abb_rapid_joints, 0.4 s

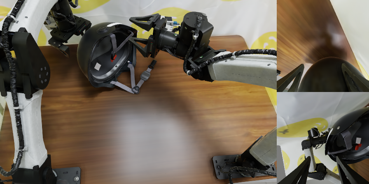R joints 33 101 55 40 -27 101, 387 26 231, 51 86 -8, -24 5 -97, 64. L joints -10 135 131 -89 3 -65, 437 226 112, -5 -4 -100, 82 -57 -2, 94. Camera -31 60 674, 43 -7 -90, -8 -100 4
T_ROB_R: MoveAbsJ [32.7,100.8,55.5,40.2,-26.9,100.8], vmax, fine, tool0;
T_ROB_R: g_MoveTo 63.9;
T_ROB_L: MoveAbsJ [-9.9,135.0,131.4,-88.8,3.1,-65.3], vmax, fine, tool0;
T_ROB_L: g_MoveTo 94.0;

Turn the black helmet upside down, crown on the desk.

T_ROB_R: MoveAbsJ [33.0,102.7,73.9,2.1,-22.8,109.0], vmax, fine, tool0;
T_ROB_R: g_MoveTo 63.1;
T_ROB_L: MoveAbsJ [-9.9,135.0,131.3,-88.8,3.1,-65.3], vmax, fine, tool0;
